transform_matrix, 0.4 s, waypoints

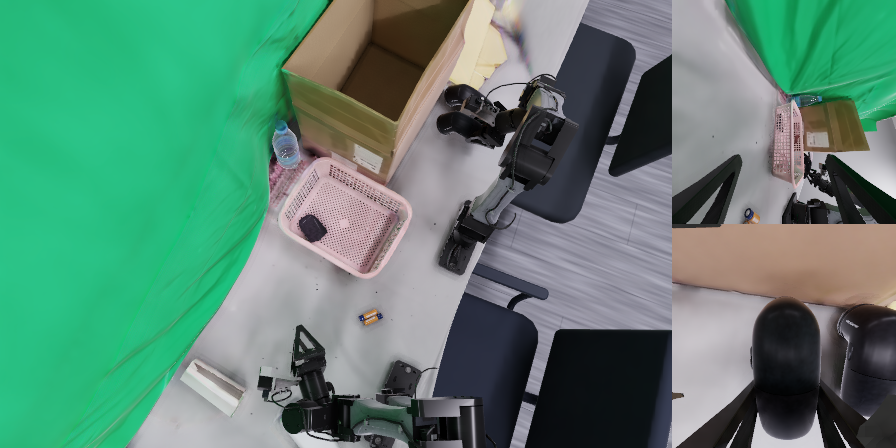R 97 -502 60, 59 6 -81, 10 -100 0, 56. L 265 191 118, 69 -69 -21, -1 -31 95, 91. Camera 171 189 1200, 12 -25 -96, -90 -44 0
right matrix: 0.802 0.100 0.589 0.097 0.080 -0.995 0.059 -0.502 0.592 0.000 -0.806 0.060; gripper: 0.056
left matrix: 0.721 -0.011 0.692 0.265 0.657 -0.307 -0.689 0.191 0.220 0.952 -0.214 0.118; gripper: 0.091

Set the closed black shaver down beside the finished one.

right matrix: 0.755 0.102 0.648 0.101 0.079 -0.995 0.065 -0.500 0.651 0.002 -0.759 0.054; gripper: 0.051
left matrix: 0.722 -0.011 0.692 0.265 0.657 -0.307 -0.689 0.192 0.220 0.952 -0.214 0.117; gripper: 0.092
